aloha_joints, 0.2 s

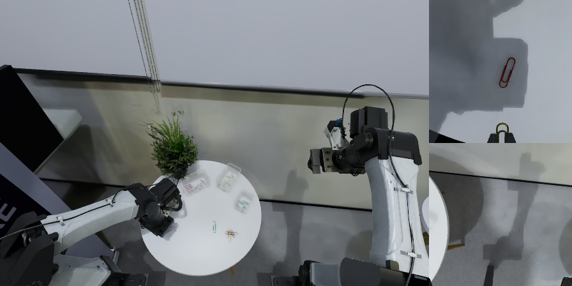R joints -12 76 98 -84 -6 -11, 270 -352 312, 49 -1 -87, 0 -100 1, 92. L joints -40 76 46 -56 0 -9, 167 174 61, 6 -4 -100, -51 -86 0, 7. Camera -123 -11 806, 70 0 -72, 1 -100 1
[-0.693, 1.329, 0.802, -0.977, -0.008, -0.148, 0.07, -0.217, 1.322, 1.713, -1.463, -0.097, -0.193, 1.00]

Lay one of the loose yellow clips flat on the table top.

[-0.731, 1.355, 0.821, -0.972, -0.013, -0.231, 0.02, -0.217, 1.322, 1.713, -1.463, -0.097, -0.193, 1.00]
